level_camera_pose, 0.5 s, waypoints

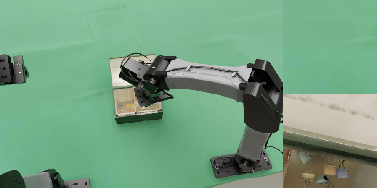R 32 698 369, -1 96 28, 93 -9 35, 27. L -356 486 321, -7 90 44, 98 -1 18, 92. Camera 799, 0 88 48, 100 0 0
R508675342499596528593491535027 L411621330493590544598499518092

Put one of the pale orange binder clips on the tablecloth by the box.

R507669342496595530593493536023
